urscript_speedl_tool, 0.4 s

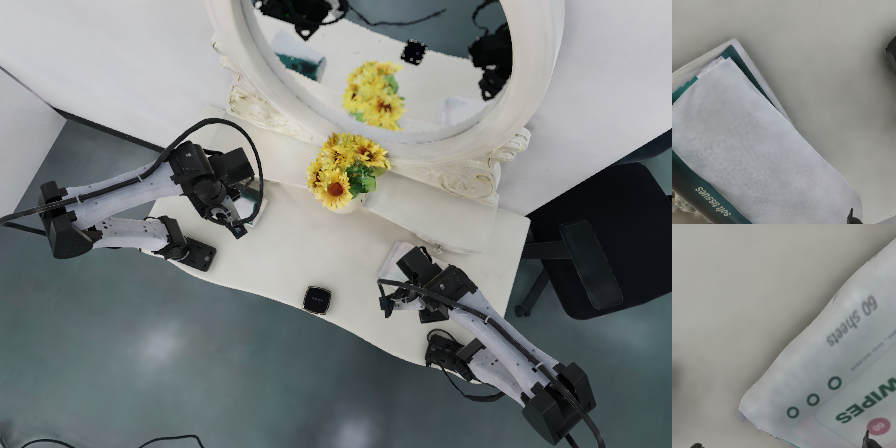R 207 994 61, 5 100 -1, -15 2 99, 64. L -287 951 286, -8 100 1, -80 -5 -60, 50. Camera 1238, -1 97 24, 100 1 0

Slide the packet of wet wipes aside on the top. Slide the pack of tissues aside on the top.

speedl(in_tool([-0.077, 0.000, 0.001, -0.02, 0.32, 0.35]), a=5) # right
rq_move(75) # right
speedl(in_tool([-0.119, 0.014, 0.000, 0.12, 0.20, -0.41]), a=5) # left
rq_move(117) # left
